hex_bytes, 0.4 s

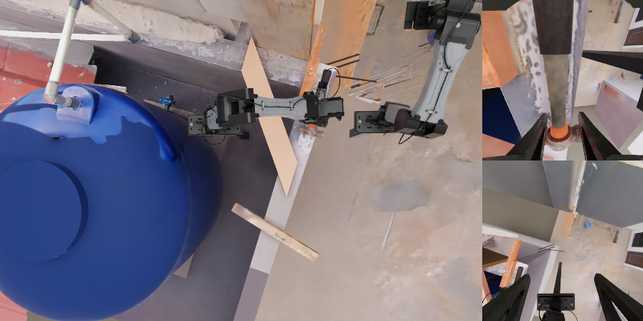R 347 1087 396, -1 88 47, 100 1 0, 92. L 65 1378 140, 13 99 -4, 96 -13 -25, 47. Camera 1400, -15 99 -1, 99 15 0

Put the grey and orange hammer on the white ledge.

80080080080080080000080A8057F97F87FE800812
